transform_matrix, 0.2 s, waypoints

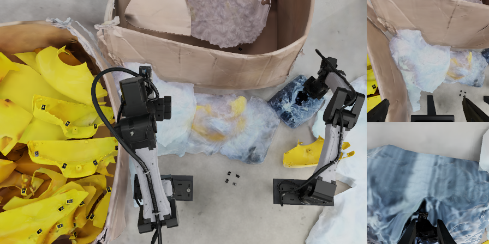R 464 -387 62, -3 1 -100, -68 -73 1, 25. L 268 305 617, 48 -1 -88, 0 -100 1, 92. Camera 58 195 1504, 17 1 -99, 3 -100 0
right matrix: 0.734 -0.678 -0.033 0.464 -0.678 -0.735 0.014 -0.387 -0.034 0.012 -0.999 0.062; gripper: 0.025
left matrix: 0.879 -0.001 0.476 0.268 0.006 -1.000 -0.013 0.305 0.476 0.014 -0.879 0.617; gripper: 0.092

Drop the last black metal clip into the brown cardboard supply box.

right matrix: 0.741 -0.671 -0.015 0.469 -0.671 -0.741 0.009 -0.390 -0.017 0.004 -1.000 0.057; gripper: 0.026
left matrix: 0.879 -0.001 0.477 0.268 0.006 -1.000 -0.013 0.305 0.477 0.014 -0.879 0.617
